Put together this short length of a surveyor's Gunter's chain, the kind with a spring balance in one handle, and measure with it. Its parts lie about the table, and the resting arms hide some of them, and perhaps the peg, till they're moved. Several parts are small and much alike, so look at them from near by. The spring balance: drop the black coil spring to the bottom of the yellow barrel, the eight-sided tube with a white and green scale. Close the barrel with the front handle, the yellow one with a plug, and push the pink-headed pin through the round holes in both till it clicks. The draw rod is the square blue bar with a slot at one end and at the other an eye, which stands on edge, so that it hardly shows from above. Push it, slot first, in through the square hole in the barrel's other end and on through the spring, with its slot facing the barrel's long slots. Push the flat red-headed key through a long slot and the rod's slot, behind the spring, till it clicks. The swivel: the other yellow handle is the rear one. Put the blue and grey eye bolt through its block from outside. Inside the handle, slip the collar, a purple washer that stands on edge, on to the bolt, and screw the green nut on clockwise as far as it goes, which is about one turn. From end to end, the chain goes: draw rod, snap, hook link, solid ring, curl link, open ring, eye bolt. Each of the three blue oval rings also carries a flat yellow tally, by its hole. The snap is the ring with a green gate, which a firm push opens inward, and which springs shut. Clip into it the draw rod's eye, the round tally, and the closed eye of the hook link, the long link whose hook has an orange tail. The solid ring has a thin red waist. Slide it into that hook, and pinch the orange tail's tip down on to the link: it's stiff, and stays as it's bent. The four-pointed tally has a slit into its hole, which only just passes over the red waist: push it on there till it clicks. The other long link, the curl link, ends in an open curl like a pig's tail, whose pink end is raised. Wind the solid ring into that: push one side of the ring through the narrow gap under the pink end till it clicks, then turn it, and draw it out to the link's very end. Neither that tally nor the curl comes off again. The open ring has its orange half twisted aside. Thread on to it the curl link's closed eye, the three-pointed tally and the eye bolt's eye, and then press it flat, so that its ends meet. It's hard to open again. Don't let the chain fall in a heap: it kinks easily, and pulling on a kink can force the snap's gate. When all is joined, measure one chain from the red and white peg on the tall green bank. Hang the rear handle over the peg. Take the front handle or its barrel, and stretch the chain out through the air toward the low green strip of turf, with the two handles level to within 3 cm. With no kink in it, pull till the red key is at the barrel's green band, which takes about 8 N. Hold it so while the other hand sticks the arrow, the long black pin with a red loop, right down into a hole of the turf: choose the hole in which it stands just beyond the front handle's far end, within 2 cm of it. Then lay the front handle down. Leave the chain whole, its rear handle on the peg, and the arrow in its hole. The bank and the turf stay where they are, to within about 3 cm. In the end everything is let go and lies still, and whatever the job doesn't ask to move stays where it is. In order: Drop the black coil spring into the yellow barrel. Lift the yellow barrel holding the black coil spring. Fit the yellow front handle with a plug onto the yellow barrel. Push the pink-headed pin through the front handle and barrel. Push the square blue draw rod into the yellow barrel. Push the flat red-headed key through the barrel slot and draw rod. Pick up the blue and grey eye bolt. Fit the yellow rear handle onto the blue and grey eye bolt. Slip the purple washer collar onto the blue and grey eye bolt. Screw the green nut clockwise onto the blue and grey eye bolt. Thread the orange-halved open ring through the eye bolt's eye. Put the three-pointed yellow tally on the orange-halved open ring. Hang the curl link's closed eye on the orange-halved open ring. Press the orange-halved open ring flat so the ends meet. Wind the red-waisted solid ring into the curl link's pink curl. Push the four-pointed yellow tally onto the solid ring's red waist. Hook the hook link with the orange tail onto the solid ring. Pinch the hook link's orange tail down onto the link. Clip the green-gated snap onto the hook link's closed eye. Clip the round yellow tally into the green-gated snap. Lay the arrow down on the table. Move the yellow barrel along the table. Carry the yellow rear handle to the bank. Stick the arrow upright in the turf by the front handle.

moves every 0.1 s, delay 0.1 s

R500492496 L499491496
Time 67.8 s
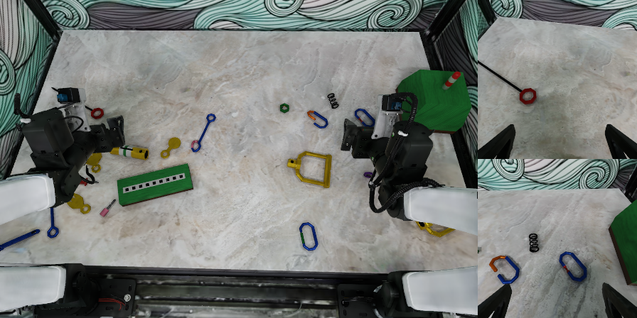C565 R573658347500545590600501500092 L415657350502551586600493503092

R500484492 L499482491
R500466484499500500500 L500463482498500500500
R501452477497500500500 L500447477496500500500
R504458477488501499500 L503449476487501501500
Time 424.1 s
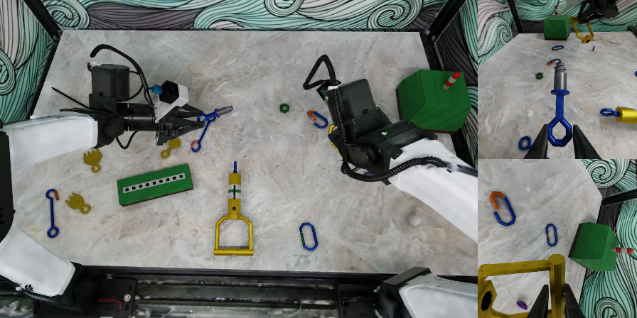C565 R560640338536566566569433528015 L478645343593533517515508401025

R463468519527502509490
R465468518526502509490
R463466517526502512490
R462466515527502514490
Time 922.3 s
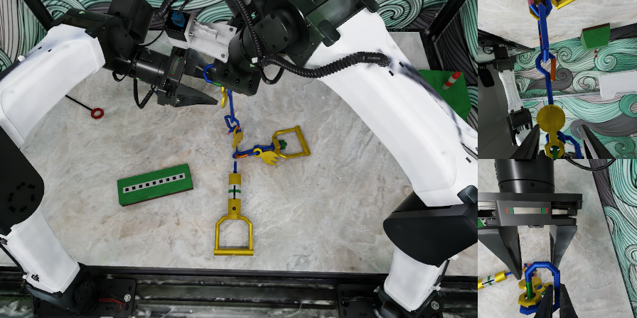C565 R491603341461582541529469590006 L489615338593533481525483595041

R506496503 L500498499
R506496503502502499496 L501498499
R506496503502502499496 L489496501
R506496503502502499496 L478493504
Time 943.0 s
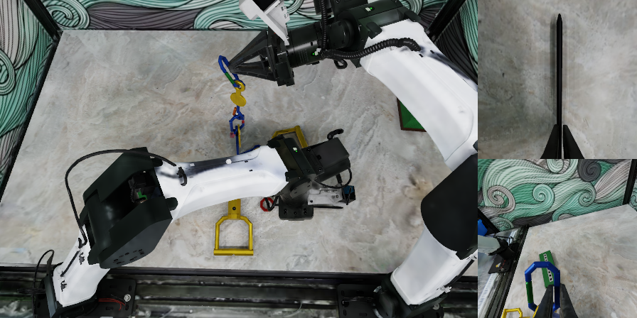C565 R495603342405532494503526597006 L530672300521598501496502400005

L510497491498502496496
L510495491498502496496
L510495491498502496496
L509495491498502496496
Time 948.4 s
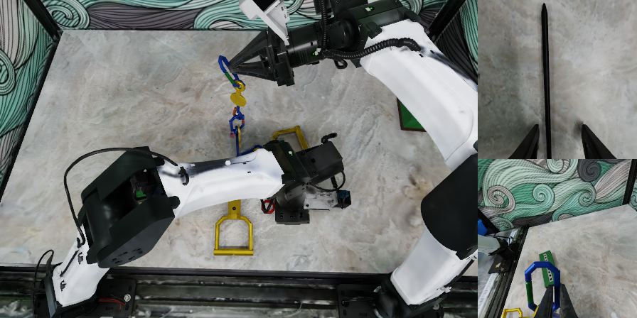C565 R495603342405532494503526597006 L528674297519598493494494400043

L504447511512486498500
L500455513515480498500
L497467512516477498500
L495478511517475499500
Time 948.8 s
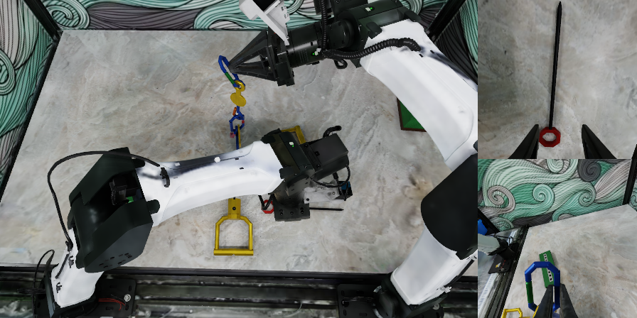C565 R495603342405532494503526597006 L525664298517599502508501400043

L494482513518473498500
L495480515519472496500
L498475517521472492500
L500472519522472490500
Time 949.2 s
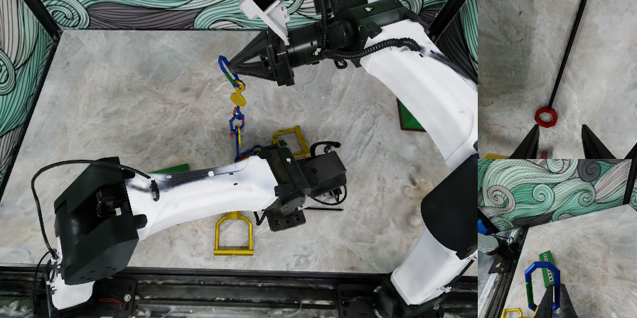C565 R495603342405532494503526597006 L517665297507598517532514406043

L501472519523472488500
L501473519523472488500
L499474519524473487500
L499473519524473485500
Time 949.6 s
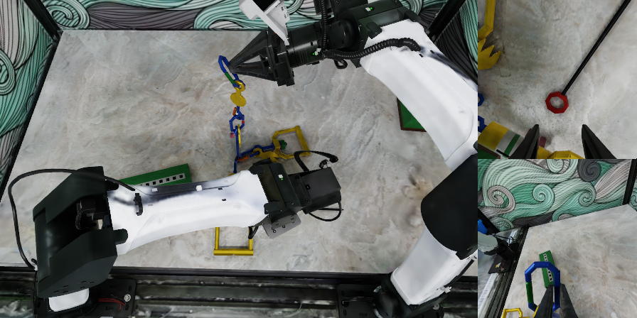C565 R495603342405532494503526597006 L512663298503595532553526419043

L499473518525473484500
L500471518525474482500
L500471518526475481500
L498472518526475480500
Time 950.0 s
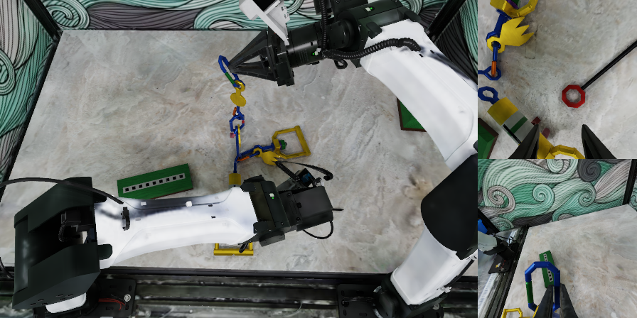C565 R495603342405532494503526597006 L508663299500589545568533435043

L498472518526475478500
L499472517526476477500
L499471516526477476500
L499471515527478475500
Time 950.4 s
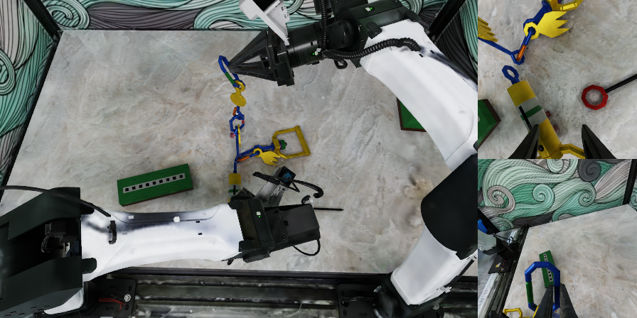C565 R495603342405532494503526597006 L502662300498581559583534455043

L498471514527479474500
L497471513527479474500
L498470513526481474500
L501470512525483474500
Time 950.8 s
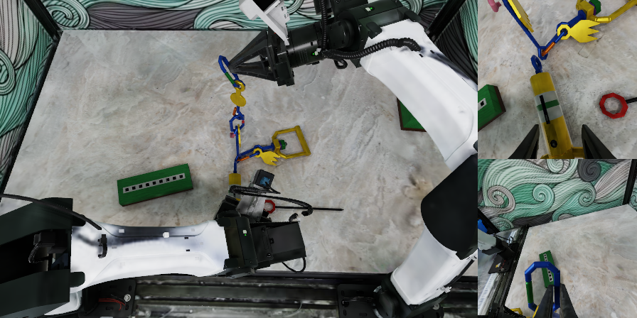C565 R495603342405532494503526597006 L497662300497570571593528475043

L502471511523486476500
L506471511519490480500
L507472510517491482500
L506472509517492482500
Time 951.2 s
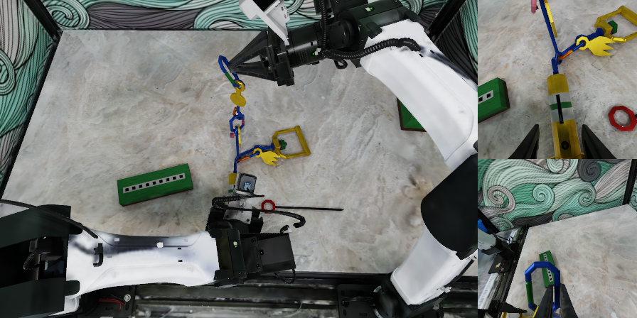C565 R495603342405532494503526597006 L494661301498563578597519487043

L503474507518492482500
L501474506518492482500
L505474507516493484500
L509474508514495486500
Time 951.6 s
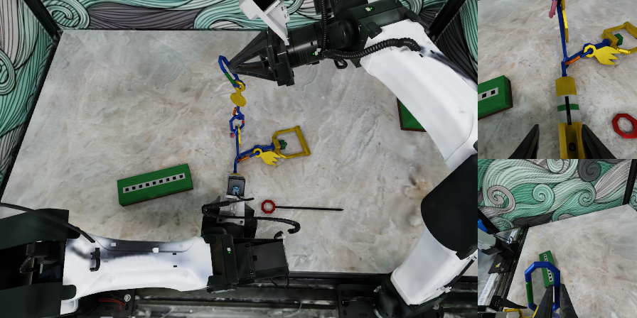C565 R495603342405532494503526597006 L491660301498557582599511494043

L511474508512496488500
L510476507511497490500
L509477506510498491500
L509477506510498491500
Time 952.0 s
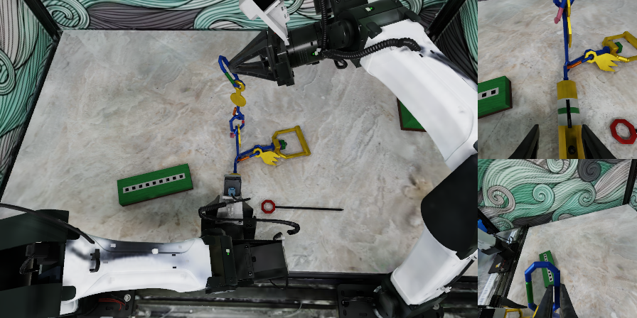C565 R495603342405532494503526597006 L492660302498556583600509496043

L509477506510498492500
L509477506510498492500
L509477506510498492500
L510477506510498492500
L509477506509498492500
L509477506509498492500
L510477506509498492500
L510477506509499492500
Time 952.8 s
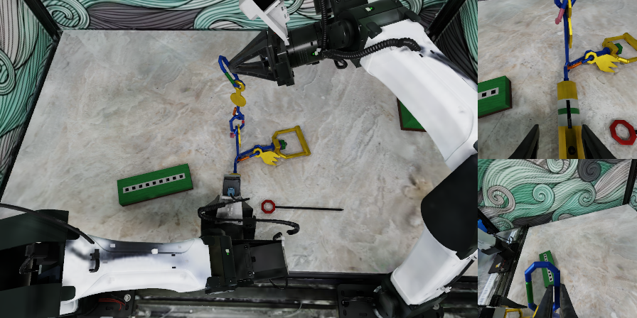C565 R495603342405532494503526597006 L492660302498555583600508496043

L500500500500500500500
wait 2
L505494502503500498500
L507492503504500497500
L507492504504500497500
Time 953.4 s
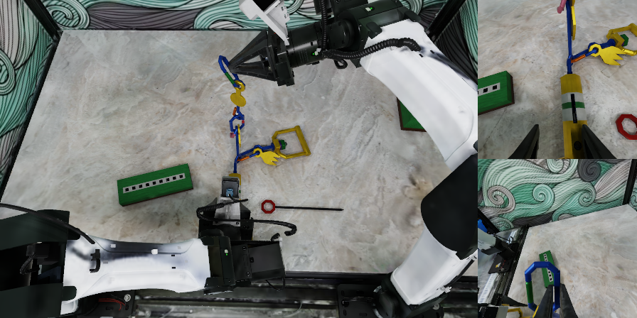C565 R495603342405532494503526597006 L490662301498558581599511496043

L509484507507499495500
L514470511511498491500
L517463514514498489500
L517463513513498489500
L515466511512498490500
L513471509510498491500
L511475508509498493500
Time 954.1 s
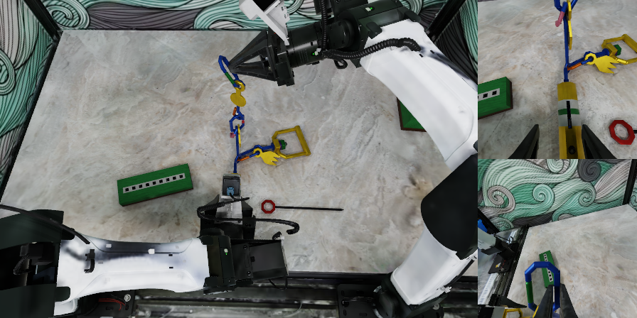C565 R495603342405532494503526597006 L492659302499555584600508496043

L511476508509499493500
L511476508509499493500
L510476508509499493500
L509477508509498493500
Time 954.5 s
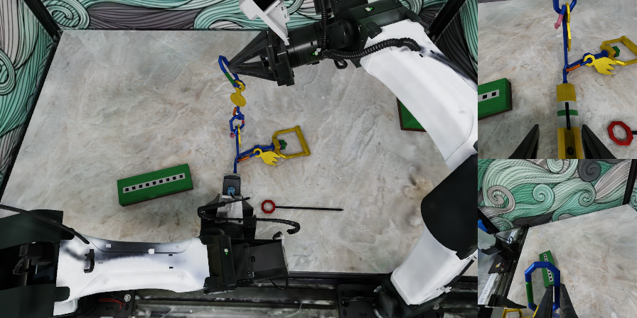C565 R495603342405532494503526597006 L492658302499555584600508496043

L509477507508498493500
L509477507508498493500
L509477507508498493500
L509477507508498493500
L509477507508498493500
L509477507508498493500
L510477507508498493500
L510477507508498493500
L500500500500500500500
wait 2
L502496502
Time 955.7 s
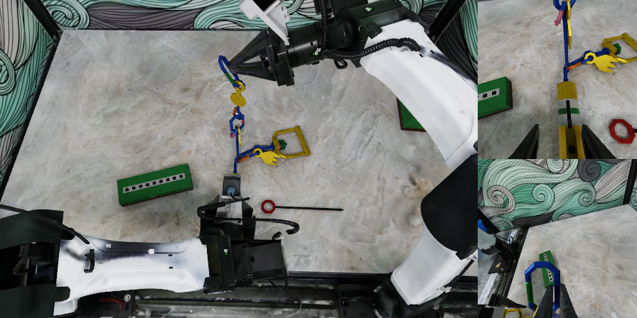C565 R495603342405532494503526597006 L491660301499556583599509495043

L504494503503499498500
L504494503503499498500
L507495508498498496500
L512497518490496492500
L516496523487496490500
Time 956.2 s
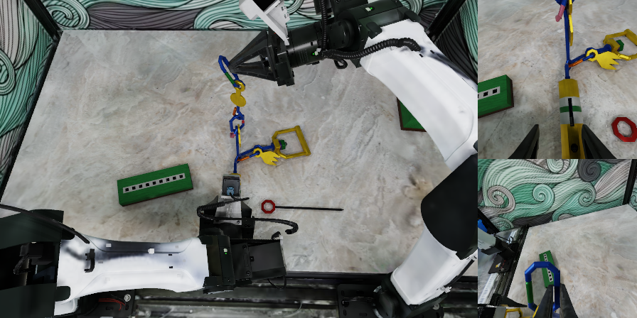C565 R495603342405532494503526597006 L491661302498560580600509497043

L517494519491497491500
L515495508495501494500
L512496502499502497500
L510494502501501497500
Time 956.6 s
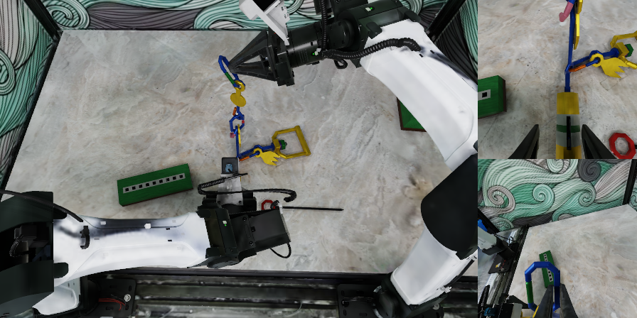C565 R495603342405532494503526597006 L492661307498567574600504500043

L509493503502501497500
L509492503502500497500
L509492503503500497500
L509492503503500497500
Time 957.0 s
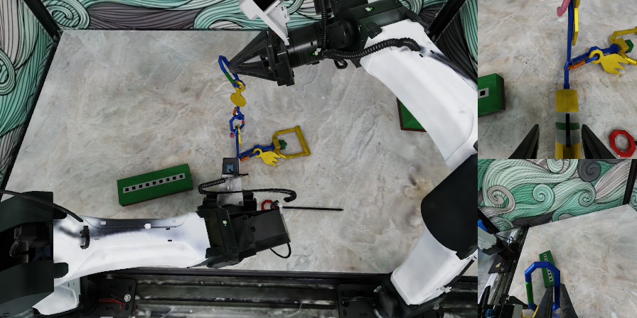C565 R495603342405532494503526597006 L492661306498568573600504499043

L509492504503500497500
L509492504503500497500
L509492504503500497500
L509492504503500497500
L509492504503500497500
L508492504503500497500
L507493504503500498500
L504496503
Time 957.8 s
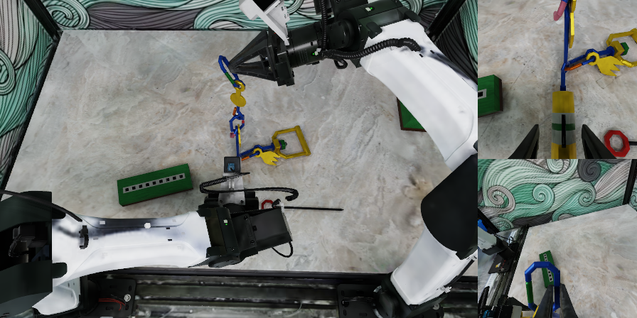C565 R495603342405532494503526597006 L494660307499568574600502499043

L503497502
L502497502
L502497502
L502497502
L502497502
L502497502
L502497502
L501498502
hold
